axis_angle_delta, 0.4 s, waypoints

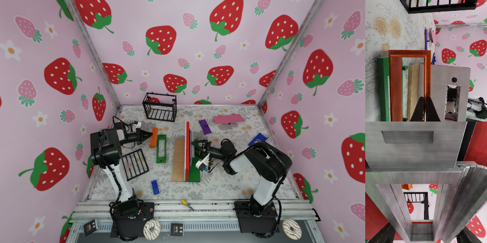R 280 1 158, 30 95 0, 0 0 100, 72. L 408 258 92, 35 -90 -24, 3 -25 97, 2. Camera -117 65 878, 62 -1 -78, -1 -100 0

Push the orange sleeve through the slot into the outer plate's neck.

right gripper: 3.1
left position: -5.5 -10.3 5.7; rotation: -0.90 -0.39 0.21 5.5; gripper: 0.0
